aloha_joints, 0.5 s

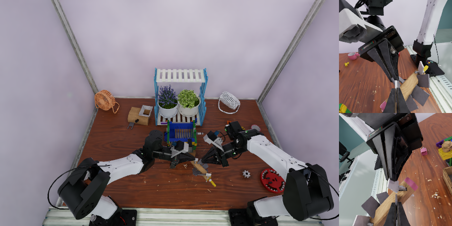R joints 15 82 55 -58 -69 -53, 191 -90 184, -22 90 -37, 87 1 -49, 3. L joints -39 85 38 32 57 16, 193 -39 201, -14 -98 -14, -99 15 -4, 2. Camera -115 58 882, 64 0 -77, 0 -100 0
[-0.678, 1.484, 0.667, 0.556, 1.004, 0.273, 0.02, 0.257, 1.437, 0.953, -1.006, -1.197, -0.929, 0.03]

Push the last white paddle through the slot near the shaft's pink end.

[-0.682, 1.494, 0.666, 0.556, 1.000, 0.273, 0.00, 0.254, 1.429, 0.947, -0.990, -1.205, -0.915, 0.00]
